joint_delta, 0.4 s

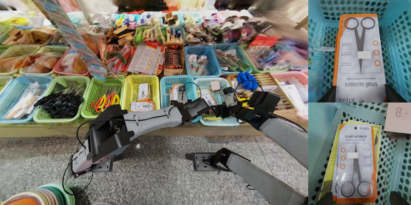R joints -27 68 30 -16 -22 -37, 282 -383 90, 65 9 -76, 26 -96 10, 75. L joints -67 136 106 -29 -41 -57, 313 -162 83, 76 -11 -65, -4 -99 13, 64. Camera 54 -11 575, 46 0 -89, -1 -100 -1

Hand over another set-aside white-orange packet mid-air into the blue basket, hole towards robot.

R500500500500500500499 L496536485514472490493
